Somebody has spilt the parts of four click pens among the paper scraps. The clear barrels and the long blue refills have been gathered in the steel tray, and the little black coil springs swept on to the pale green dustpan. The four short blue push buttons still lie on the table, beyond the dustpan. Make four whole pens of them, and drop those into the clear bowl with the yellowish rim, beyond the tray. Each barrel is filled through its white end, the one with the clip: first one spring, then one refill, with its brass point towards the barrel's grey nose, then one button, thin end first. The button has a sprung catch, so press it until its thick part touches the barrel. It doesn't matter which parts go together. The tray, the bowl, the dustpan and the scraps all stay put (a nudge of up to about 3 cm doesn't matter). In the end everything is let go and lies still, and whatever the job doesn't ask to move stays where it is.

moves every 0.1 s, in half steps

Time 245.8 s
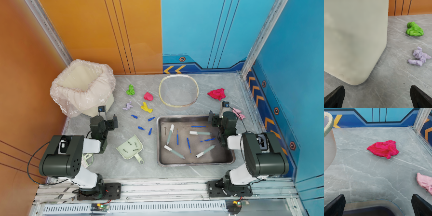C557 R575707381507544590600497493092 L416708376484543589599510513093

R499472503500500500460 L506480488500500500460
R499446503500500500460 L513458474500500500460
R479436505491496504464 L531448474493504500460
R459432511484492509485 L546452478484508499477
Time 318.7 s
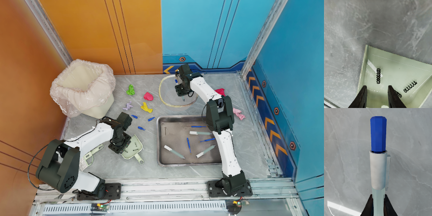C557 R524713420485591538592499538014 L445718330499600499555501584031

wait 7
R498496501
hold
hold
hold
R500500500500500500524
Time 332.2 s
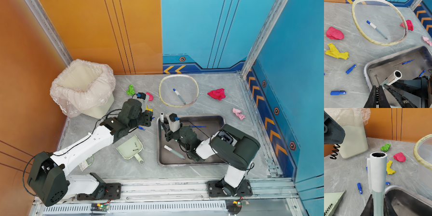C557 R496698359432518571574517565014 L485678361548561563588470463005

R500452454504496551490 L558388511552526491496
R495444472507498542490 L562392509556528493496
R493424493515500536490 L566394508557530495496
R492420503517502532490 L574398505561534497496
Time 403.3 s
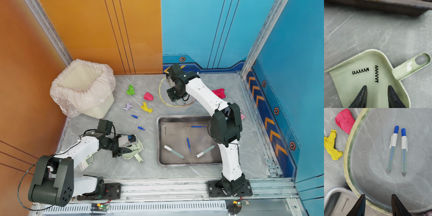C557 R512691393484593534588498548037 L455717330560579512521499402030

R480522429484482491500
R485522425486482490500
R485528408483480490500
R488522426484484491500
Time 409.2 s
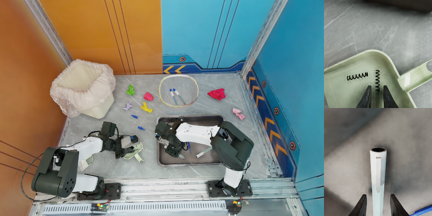C557 R514723327503600499553499585033 L457723330559580512524497403018

R492510503 L505508504
R494504502 L505504504
R495502503 L504504502
R495500503 L504504499
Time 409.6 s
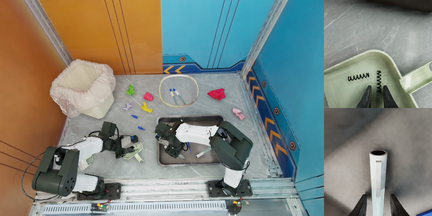C557 R514724327503600499553499585033 L457724331559579513524498403018

R495500503 L504504499
R497500502 L504504499
R497500502
hold
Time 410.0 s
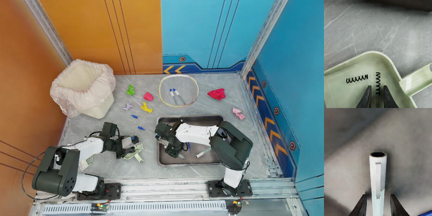C557 R513724328502600500553499585033 L458724331559579513524499403018

hold
hold
hold
hold
R500498500500498500466 L499500498500498500483
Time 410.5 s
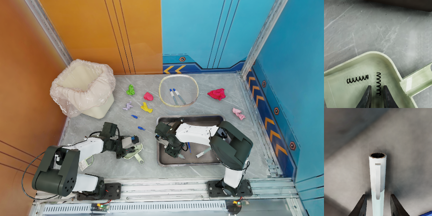C557 R513724328502600500553499585023 L458724331559579514524499403012

R499498498500500500466 L499500498500498500483
R500498500500500500487 L500500500500498500495
R500498500500498500487
R500498500500498500487
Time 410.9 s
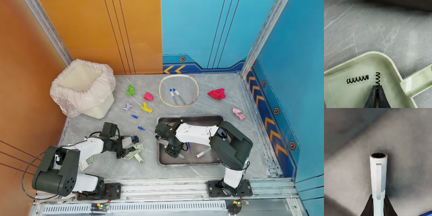C557 R513724328502600500553499585014 L458724331559579514524499403005

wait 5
R497470502
R493442505499500503490
R469424519505498518490
R447416536511498534490
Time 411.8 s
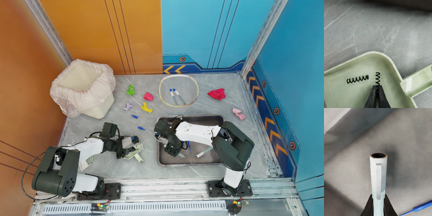C557 R512719328500600500553500585014 L458724331559579514525499403005

R452434533510498532490
R443442541511498536490
R436444551514498541490
R438446550516498540490
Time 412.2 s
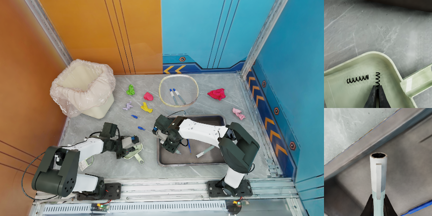C557 R507714331488599502552505585014 L458724331559579514525499403005

R429430559520496547490
R422420563524494552490
R429424559523494547490
R428416564525494551490
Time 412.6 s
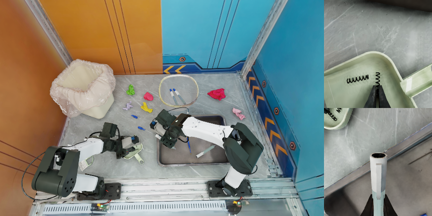C557 R500709337472596507549508587014 L458724331559579514525499403005

R424408567526492552490
R433414561526494548490
R432402566530492550490
R430392568532490553490
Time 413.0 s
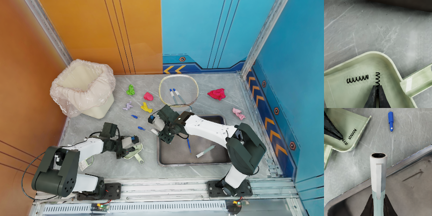C557 R494704342457589512545510589014 L458724331559579514525499403005

R438400562528492548490
R438390565534490552490
R436378569537488554490
R444388560534490549490
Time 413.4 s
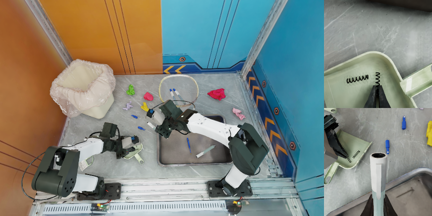C557 R489697349443580517540510591014 L458724331559579514525499403005

R448380562538488552490
R449372564542486554490
R452362567549482556490 L502472503497498499496
R456356569552482559490 L504444509494494499496
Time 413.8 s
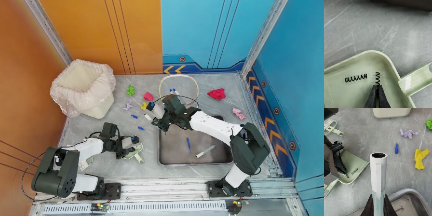C557 R484688356429567522534506594014 L458723330558580513525497403005

R462358565557480558490 L516424527483482497496
R469360560559478557490 L529418546477472494496
R480372552561476553490 L536430546467464494496
R488384547561476550490 L534444539459460494496
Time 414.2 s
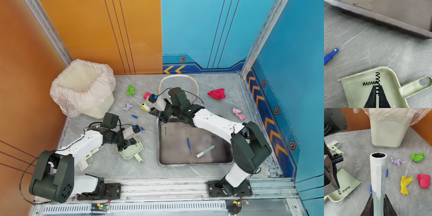C557 R481677364415546526526493596014 L462711337558580513536489407005

R497402541562476547490 L535450534456458496496
R502414538564474543490 L538448537456456496496
R508436533564474541490 L539446536459454497496
R516456530565472535490 L539446536459454497496
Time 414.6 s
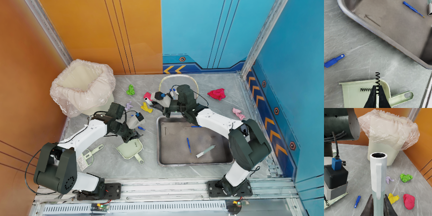C557 R483671370407526525519475595014 L467703342557582508553471421005

R526480521566472532490 L542446532459454497496
R536494514569472530490 L543446531460454498496
R542508500566474525490 L540450526463456499496
R543518492564474522490 L535456522466460499496
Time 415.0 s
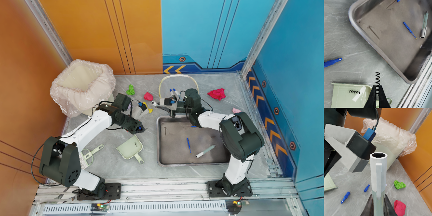C557 R489678373402513518511458590014 L474695346556583505568458439005

R541518486560476520490 L530464518470464499496
R542522481553478517490 L531466517471466500496
R543530475546480514490 L533464516474468501496
R543536471542482512490 L534462518476468500496
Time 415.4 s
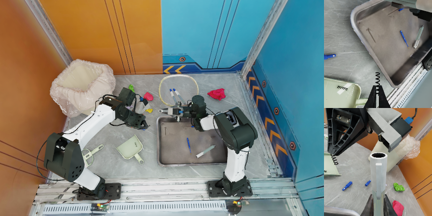C557 R495687370401506510505444583014 L478689348554584502576451457005

R530516480536488509490 L537458518473464499496
R516496489528492510490 L541454518470458502496
R506476498525496507490 L546450514465456502496
R504478502519498506490 L547448512465454502496
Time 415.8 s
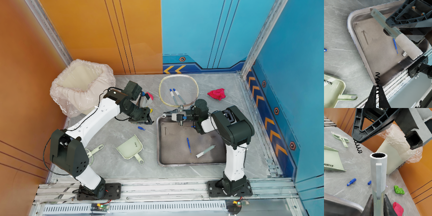C557 R498690367400503505502437578014 L484682350553585500583448479005

R505484504513500505490 L543452507463452503496
R505484507511502505490 L543454502462450504496
R505486507508502504490 L542456498463450506496
R505492507505502504490 L541458496463450506496
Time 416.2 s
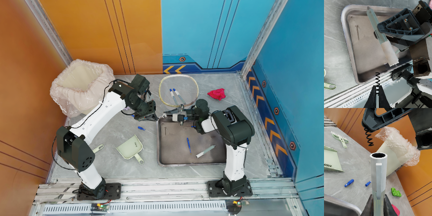C557 R498688367400501505503434575014 L491674350552585497585448506005

R502496503 L537462494463452506496
L533468495467456505496
L527476496472462505496
L526488502475466505496
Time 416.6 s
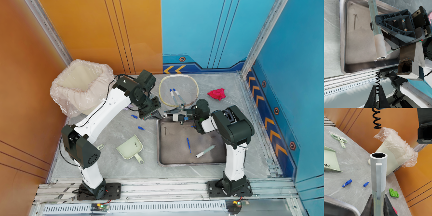C557 R498688367400500505504433574014 L496668349550586495583453530005

L525494507477468506496
L521500512483476504496
L515508514489484502496
L510510515496490501496
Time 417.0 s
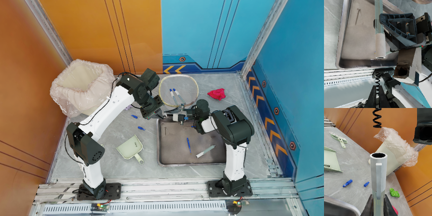C557 R498688367400500505504433574014 L497668349548587493580459543005

L509512520
L510514522
L510514522
L512512521
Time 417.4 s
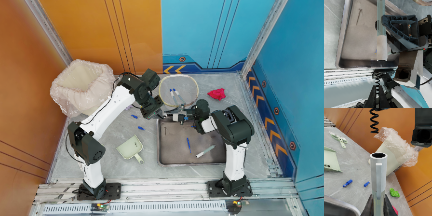C557 R498688367400500505504433574014 L498669349548588492580460545005

L512508518
L511506516
L511506516
L511506516
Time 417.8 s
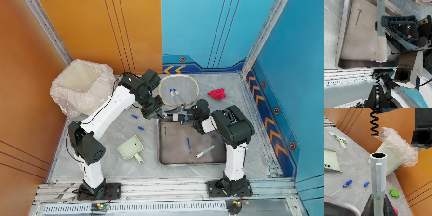C557 R498688367400500505504433574014 L498670350548587493580460545005

L510506515
L507502510
L505498507
L502494503
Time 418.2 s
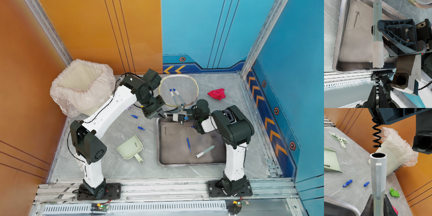C557 R498688367400500505504433574014 L499671352548587493580459544005

L500496500
L500496500
L500496500
L500496500
L500496500
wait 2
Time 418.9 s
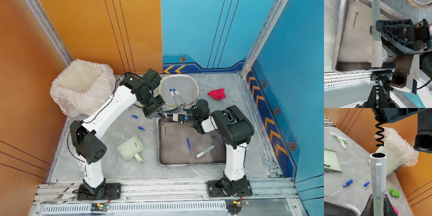C557 R498688367400500505504433575014 L499670352549587494579459544005

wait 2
L498502501
L498506504
L498506504
L498506504
L498506504
L498506504
L498506504
L499506503
L501506502
L500504500
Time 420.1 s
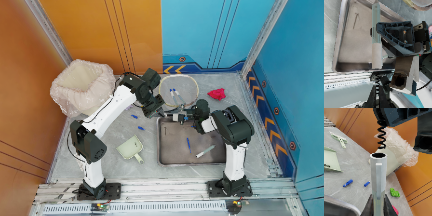C557 R498688367400500505504434575014 L499671352549587494579459545005

hold
hold
hold
L501502497
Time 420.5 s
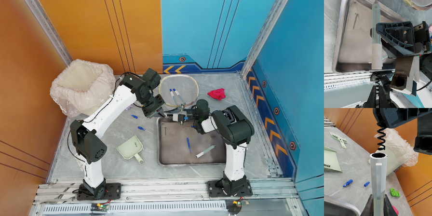C557 R498688368400500505504434575014 L499671353549587494579458544005

L501504497
L501504497
L501504497
hold
hold
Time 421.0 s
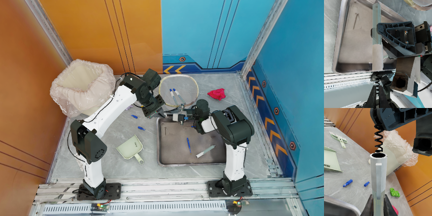C557 R498688368400500505504434575014 L499672353549587494580459544005

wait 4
L500500500
L501502502
L501504504
L502506506
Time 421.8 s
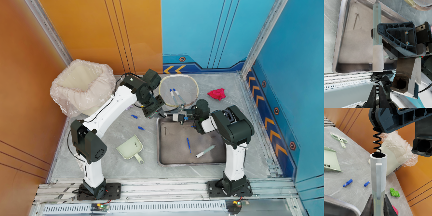C557 R498688368400500505504433575014 L499672353549587494580459544005

L501510509
L500514510
L499516513
L499516513
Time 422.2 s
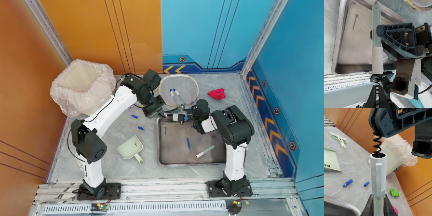C557 R498688368400500505504433575014 L499673353549587494579458544005

L498514511
L500512510
L500510507
L499508506
L499508506
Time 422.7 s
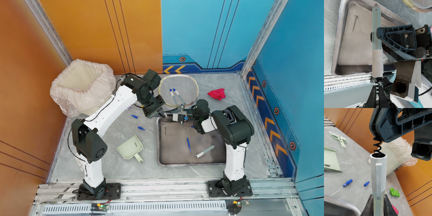C557 R498688368400500505504434575014 L499674354549587494579458544005

L499508506
L501506504
hold
hold
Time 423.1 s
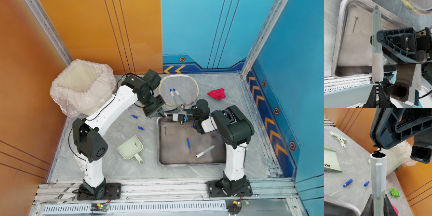C557 R498688368400500505504434575014 L499675355549587494579458544005

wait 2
L499498498500500500524
L499498498500500500524
L499498498500500500518
hold
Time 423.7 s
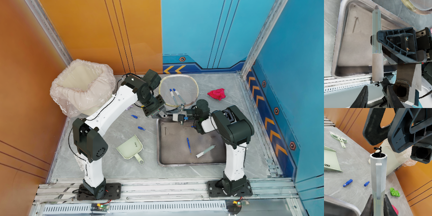C557 R498688368400500505504434575014 L499675355549587494579458544028

hold
hold
hold
hold
